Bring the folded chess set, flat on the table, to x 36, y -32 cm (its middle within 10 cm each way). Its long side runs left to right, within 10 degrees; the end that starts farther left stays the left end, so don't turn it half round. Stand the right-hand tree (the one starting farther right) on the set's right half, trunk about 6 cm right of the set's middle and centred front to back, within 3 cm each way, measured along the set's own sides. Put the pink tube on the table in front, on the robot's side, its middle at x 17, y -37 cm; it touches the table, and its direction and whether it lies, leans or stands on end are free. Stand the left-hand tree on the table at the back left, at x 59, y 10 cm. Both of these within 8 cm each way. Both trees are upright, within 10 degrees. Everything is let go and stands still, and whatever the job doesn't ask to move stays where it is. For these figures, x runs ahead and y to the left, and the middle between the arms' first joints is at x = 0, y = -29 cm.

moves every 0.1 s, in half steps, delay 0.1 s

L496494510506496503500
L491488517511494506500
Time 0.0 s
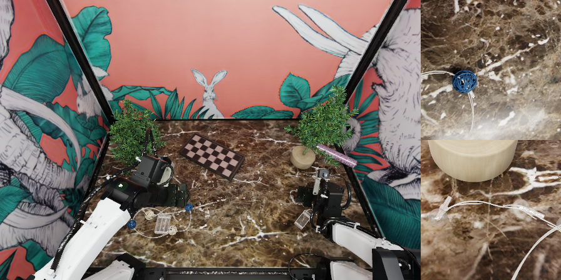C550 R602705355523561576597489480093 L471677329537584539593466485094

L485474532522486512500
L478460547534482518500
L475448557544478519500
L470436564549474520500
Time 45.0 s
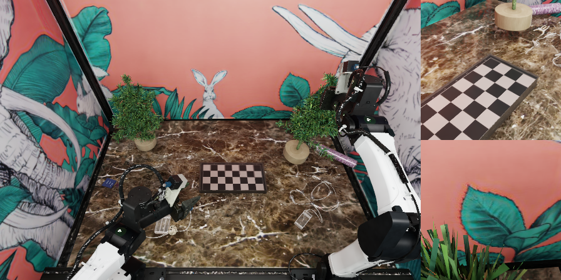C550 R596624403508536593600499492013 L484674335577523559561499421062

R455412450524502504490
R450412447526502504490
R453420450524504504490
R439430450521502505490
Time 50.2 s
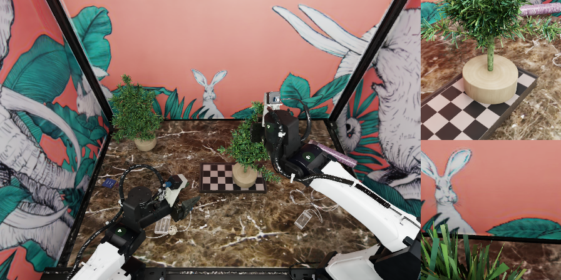C550 R541627377495531595600500505013 L484674335577523559561499421062

R498522502500500500490
R495534503495498495490
R493546503489498490490
R493558503486496488490
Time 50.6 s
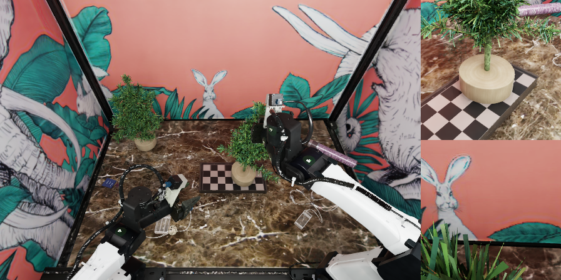C550 R542627377495529596600502505013 L484674335577523559561499421062

R493556503486496488540
R493556503486496488540
R494556501484496487540
R494558501484496485530
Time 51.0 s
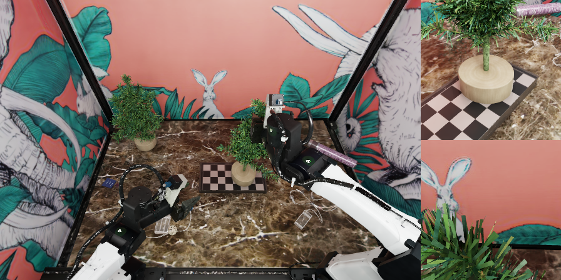C550 R542627377495528596600503505058 L484674335577523559561499421062

R494560501484496485522
R494560501484496485508
R494558501482496485500
R494556499482496485500
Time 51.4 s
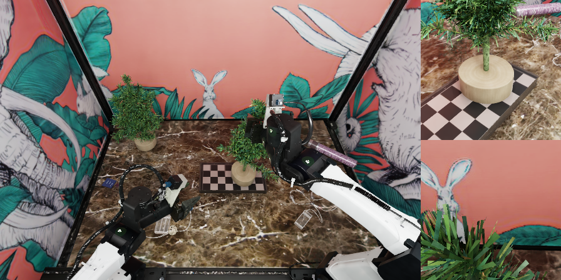C550 R542627377495528596600503505080 L484674335577523559561499421062

R496556499482496485500
R497548481484496485500
R498540463484496485500
R502530439486498488500
R506526424486500486500
R512530423484502483500
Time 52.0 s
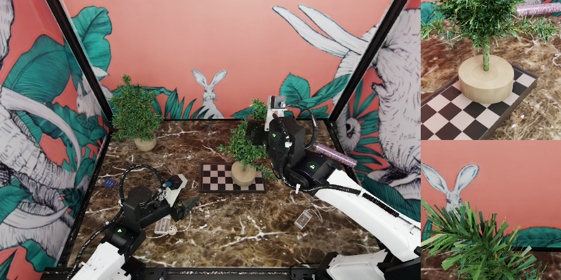C550 R541622369491524597600507507080 L484674335577523559561499421062

R512536427483502481500
R512544437483504479500
R510548447483504477500
R510552463483504477500
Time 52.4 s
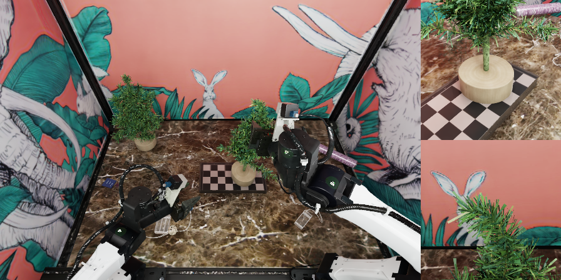C550 R541617357490522597599510508080 L484674335577523559561499421062

R509554471484504475500
R506554475484504475500
R502552476484502475500
R503548480484500475500
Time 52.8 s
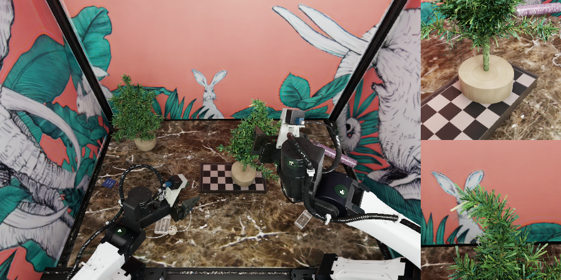C550 R542617353492522597599511506080 L484674335577523559561499421062

R505544483486500475500
R502540486485500477500
R503536484487500478500
R502536486487500478500
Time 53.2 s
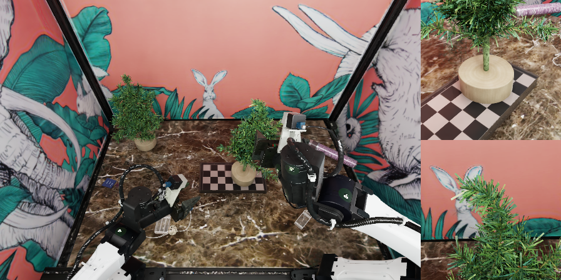C550 R543617350492523597599510506080 L484674335577523559561499421062

R500536486489500478500
R502536490489500478500
R501538494489500478500
R500538498487500478500
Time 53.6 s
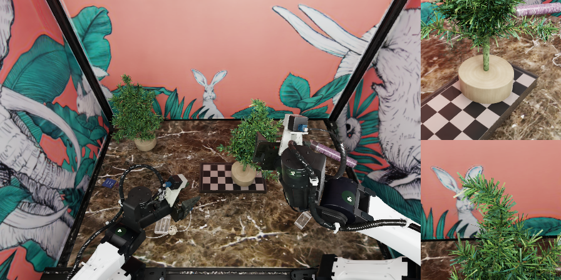C550 R543616348492523597599511505080 L484674335577523559561499421062

R498540500488498476500
R498540500488498476500
R496542501488498476500
R496542501488498476500
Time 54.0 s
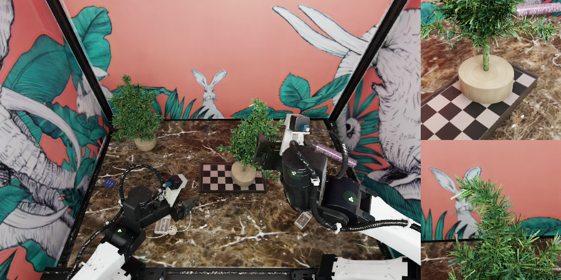C550 R543616348493523597599511505080 L484674335577523559561499421062

R496542501488498476500
R496542501488498476500
R496542501488498476500
R496540501489498478500
R496534501491498480500
R498524500492498487500
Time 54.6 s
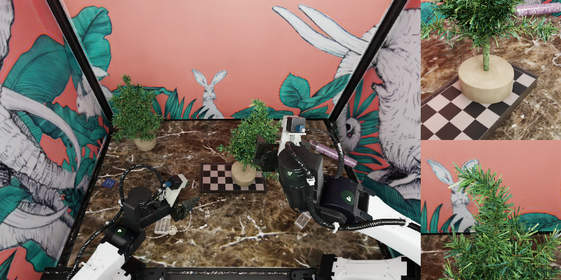C550 R543618348494526596600506505080 L484674335577523559561499421062

R498520500494498489500
R498518500494498489500
R498516500496498489500
R498516500495498491500
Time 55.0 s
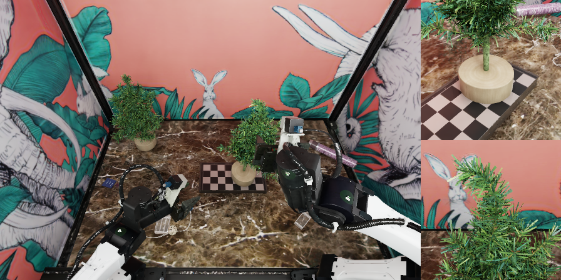C550 R543619348494527596600505505080 L484674335577523559561499421062

R498516500495498491500
R498516500495498491500
R498514500495498491500
R498516500495498491500
R498516500495498491500
R498514500495498491500
R498514500495498491500
R498514500495498491500
R510524512492496489500
R525532522488496488500
R543542535482492485500
R555552539479488482500
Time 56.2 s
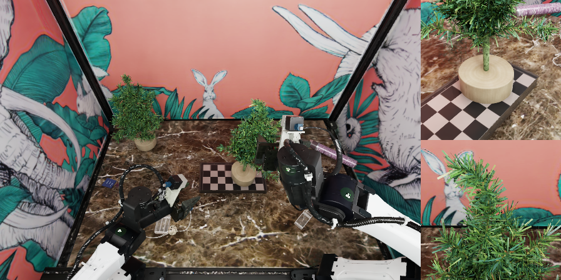C550 R547621352496530595600503503080 L484674335577523559561499421062

R551558536477484482500
R546564532475478480500
R540570531473474479500
R542576529473474479500
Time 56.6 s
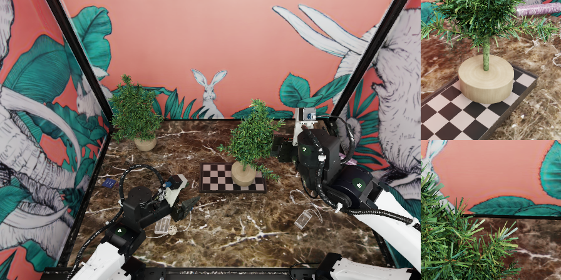C550 R560626359498539592600497504080 L484674335577523559561499421062

R520560515478476486500
R518560513478474486500
R526560516478474486500
R547570526474476484500
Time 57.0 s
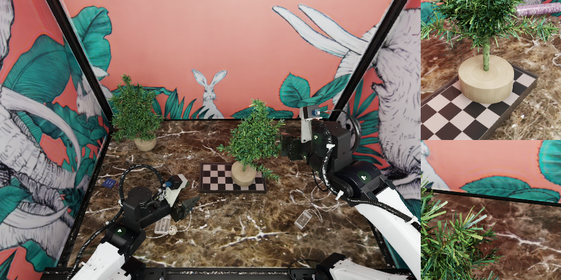C550 R568632364495547588599493510080 L484674335577523559561499421062

R526562516478478486500
R517568519478476488500
R521572522476474488500
R542580529474476488500
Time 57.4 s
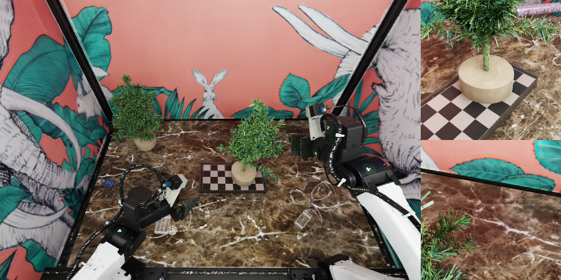C550 R576638368493555584598489516080 L484674335577523559561499421062

R527566521479480491500
R521564518479476491496
R525562520479476491500
R542572529477478490500
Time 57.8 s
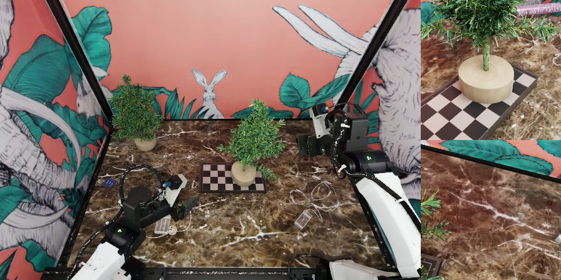C550 R584645373492562578597485522077 L484674335577523559561499421062

R529556521481482493500
R523544520485478494500
R529536523487478494500
R546544532487478494500
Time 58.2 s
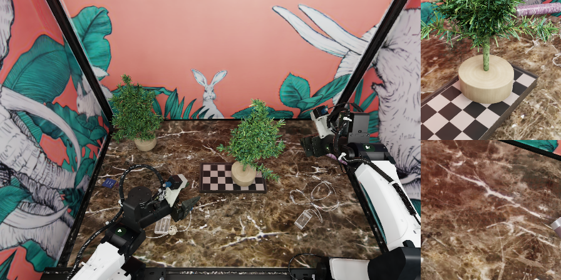C550 R591653378491570571595483527076 L484674335577523559561499421062

R531542521486482496500
R527546521486480496500
R529542523486478496500
R546548532485480496500
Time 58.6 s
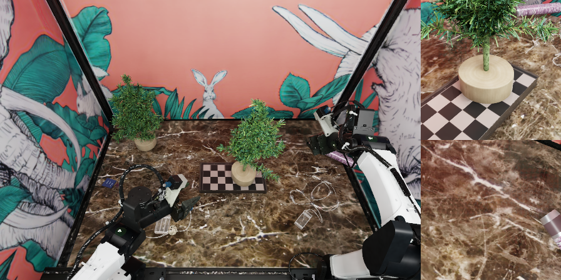C550 R599659383491574566593482533076 L484674335577523559561499421062

R531542519486484498500
R528548517486482498500
R529548519486480498500
R546554530484480497500
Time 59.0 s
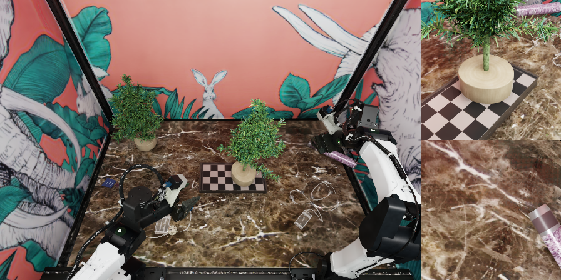C550 R607665389491578561590481539076 L484674335577523559561499421062

R531548519486484500500
R528552515486482500500
R528550515486480500500
R544556527486480500500
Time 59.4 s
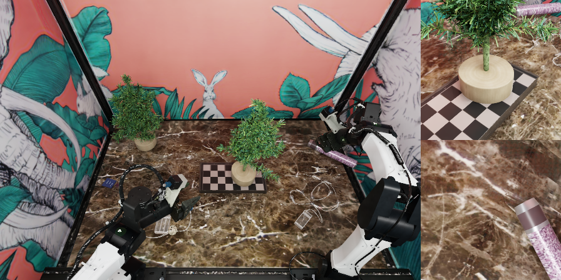C550 R615672394490582556587480544076 L484674335577523559561499421062

R532550515486484502500
R529556511484484501495
R526558512484482501495
R539562522484480499500
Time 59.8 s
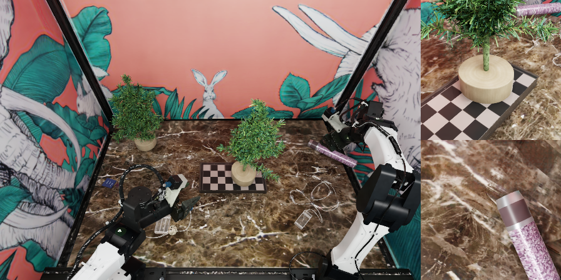C550 R622678400491585552585479549072 L484674335577523559561499421062

R529556509486484502500
R526560502483486503500
R520554499483484503500
R523552508486486502500
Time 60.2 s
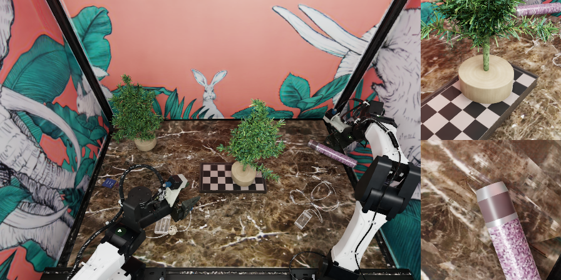C550 R629685404491588548581479554072 L484674335577523559561499421062

R518552499485488504500
R513552492485488506500
R512544490487490506500
R509540491487492504500
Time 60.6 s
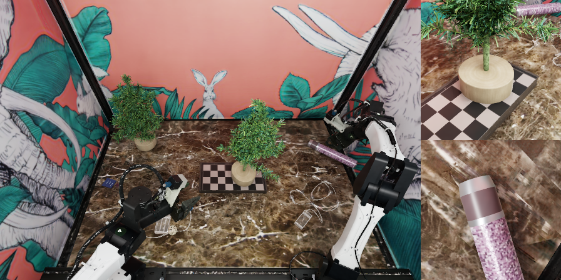C550 R634690407491589545579479558072 L484674335577523559561499421062

R506538489487492506500
R504536488487492506500
R502534486489494506500
R504536485489494506500
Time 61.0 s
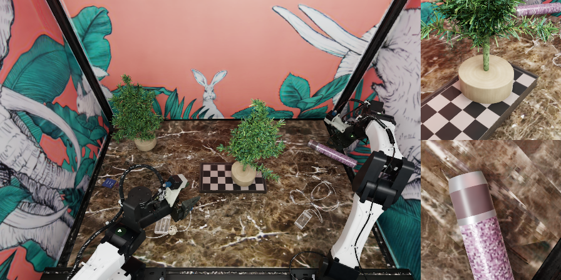C550 R635691409491590543577479560072 L484674335577523559561499421062

R504536485489494506500
R504538488487494506500
R502534486489496508500
R499530484489496508500
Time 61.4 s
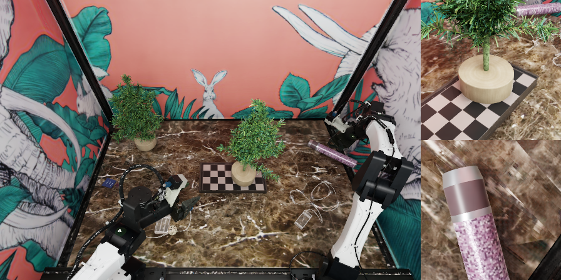C550 R637693409491590542576479561072 L484674335577523559561499421062

R495526479489498508500
R495524481491498509500
R495526483491498509500
R495526483491498507500
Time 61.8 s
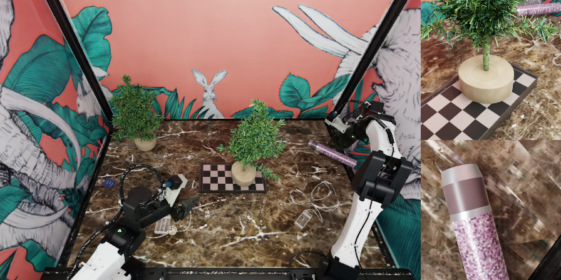C550 R637693409491590542576479561072 L484674335577523559561499421062

R495524483491498507500
R495526483491498507500
R495526483491498509500
R495524483491498509500
R495526483491498509500
R495524483491498509500
R495524483491498509500
R493524483491498509500
R495524483491498509500
R495524483491498509500
R495524483491498509500
R495524483491498509500
R495524483491498509500
R494522485493498507500
R493516491495498505500
R491508494
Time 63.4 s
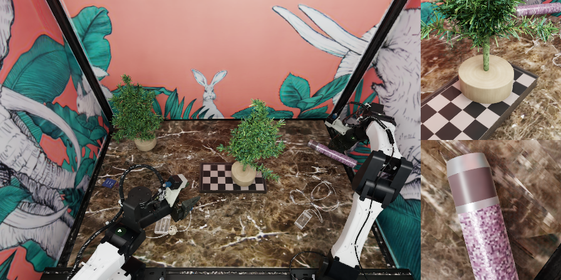C550 R638695407490592539577482562072 L484674335577523559561499421062

R490506496
R490506496
R490506496
R494522501
R499538504499500504500
R505564509499502504500
R508578513
R510566514500504502500
